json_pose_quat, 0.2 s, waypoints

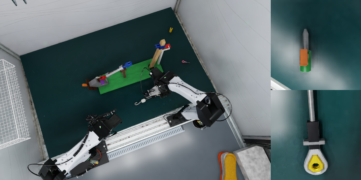R 192 -221 49, -1 3 -100, 100 2 -1, 5. L 104 168 73, 19 10 -98, 64 -77 5, 39. Camera 9 12 1093, 23 -8 -97, -34 -94 0
{"right": {"position": [0.192, -0.221, 0.049], "rotation": [0.013, -0.701, -0.713, -0.005], "gripper": 0.005}, "left": {"position": [0.104, 0.168, 0.073], "rotation": [0.012, -0.934, -0.342, -0.107], "gripper": 0.039}}

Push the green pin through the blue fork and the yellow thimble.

{"right": {"gripper": 0.006}, "left": {"position": [0.098, 0.183, 0.073], "rotation": [0.040, -0.932, -0.343, -0.107]}}
